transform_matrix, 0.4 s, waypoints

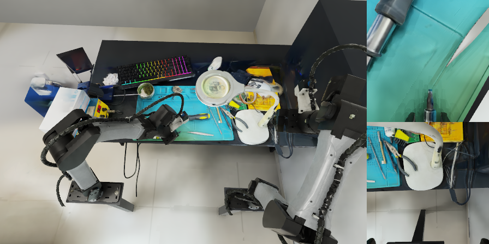R 190 -358 298, 46 -1 -89, -2 -100 0, 93. L 263 9 17, 30 -43 -85, -82 -57 0, 24. Camera -118 -35 849, 47 1 -88, 4 -100 1
right matrix: 0.886 -0.018 0.463 0.190 -0.014 -1.000 -0.011 -0.358 0.463 0.004 -0.886 0.298; gripper: 0.093
left matrix: 0.490 -0.819 0.298 0.263 -0.700 -0.574 -0.426 0.009 0.520 0.001 -0.854 0.017; gripper: 0.024

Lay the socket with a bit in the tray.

right matrix: 0.886 -0.018 0.463 0.190 -0.014 -1.000 -0.011 -0.358 0.463 0.003 -0.886 0.299
left matrix: 0.478 -0.829 0.291 0.263 -0.702 -0.560 -0.440 0.007 0.527 0.006 -0.850 0.013; gripper: 0.025
